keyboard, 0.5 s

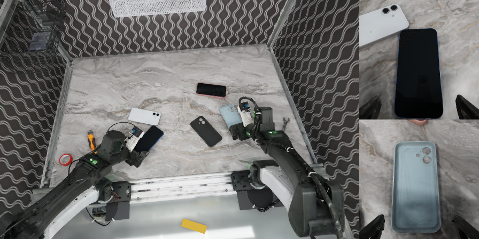R 256 813 380, -18 80 57, 95 0 30, 92. L -188 807 285, 42 75 52, 79 -1 -62, 92. Camera 848, -2 89 46, 100 2 0

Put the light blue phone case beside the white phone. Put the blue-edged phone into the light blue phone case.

R> d1 f20 s9 k2 L> a4 f21 s8 k2 j1
